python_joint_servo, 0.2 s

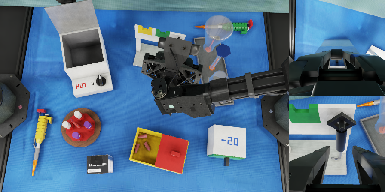R joints 5 21 9 -54 86 124, 135 -80 152, 83 -17 -54, -20 -98 0, 28. L joints 44 -1 7 3 82 -60, 253 215 222, 6 2 -100, 24 -97 0, 22. Camera -180 4 819, 27 0 -96, 3 -100 1
right.servo_j([0.086, 0.373, 0.160, -0.945, 1.506, 2.157])
right.gripper.move(0.028)
left.servo_j([0.774, -0.021, 0.123, 0.049, 1.435, -1.045])
left.gripper.move(0.022)

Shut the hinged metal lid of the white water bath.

right.gripper.move(0.029)
left.servo_j([0.621, -0.104, 0.219, 0.143, 1.391, -1.204])
left.gripper.move(0.011)
